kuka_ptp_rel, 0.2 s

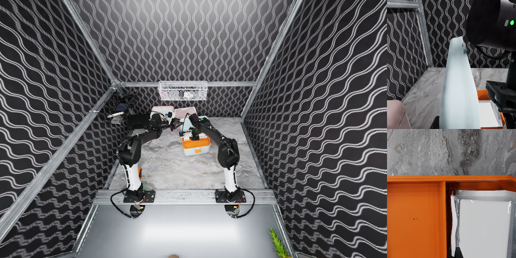R joints 30 117 108 -63 -14 -69, 382 -34 143, 13 36 -92, 97 16 20, 1. L joints -14 116 78 39 66 4, 457 34 251, 19 -98 0, -98 -18 -9, 24. Camera -119 -57 879, 63 0 -78, 0 -100 0

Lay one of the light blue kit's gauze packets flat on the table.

R: PTP_REL {A1 0.52, A2 -1.97, A3 3.18, A4 -1.90, A5 1.58, A6 0.00}
R: GRIP(0.0)
L: PTP_REL {A1 -0.02, A2 0.00, A3 0.00, A4 0.00, A5 0.00, A6 -0.07}
L: GRIP(20.8)
